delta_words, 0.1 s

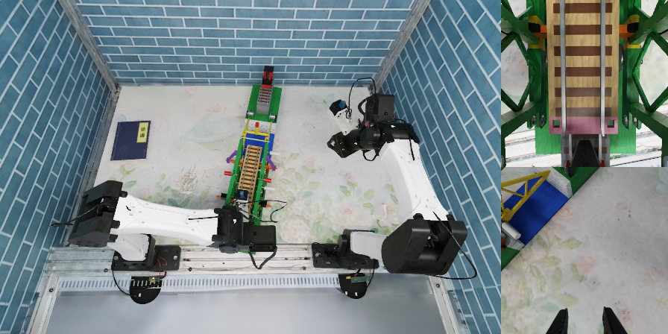R 273 679 476, -30 82 50, 86 1 51, 30. L -19 776 228, 6 92 39, 98 1 -18, 0. Camera 890, 2 87 49, 100 -2 0

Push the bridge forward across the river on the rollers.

R tipaway 0 open 1 L right 3 down 1 away 2 tipaway 0
